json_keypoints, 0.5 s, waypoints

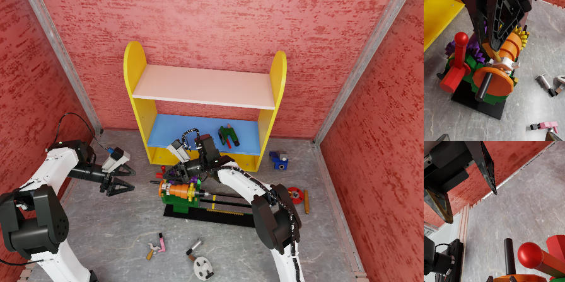R 367 127 193, -18 93 -31, 75 -7 -66, 13. L 334 241 205, 10 -88 -47, -94 -24 25, 70. Camera -60 -33 882, 66 0 -75, 4 -100 3
{"right": {"points": [388.4, 14.9, 230.1, 354.5, 128.2, 204.1, 378.8, 125.9, 182.6]}, "left": {"points": [321.4, 346.0, 261.9, 291.2, 229.9, 216.5, 376.0, 251.9, 193.9]}}

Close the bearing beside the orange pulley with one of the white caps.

{"right": {"points": [390.2, 16.7, 234.5, 360.4, 130.0, 206.9, 375.6, 129.1, 193.9]}, "left": {"points": [321.2, 346.0, 261.9, 290.9, 230.0, 216.4, 375.7, 252.0, 193.8]}}
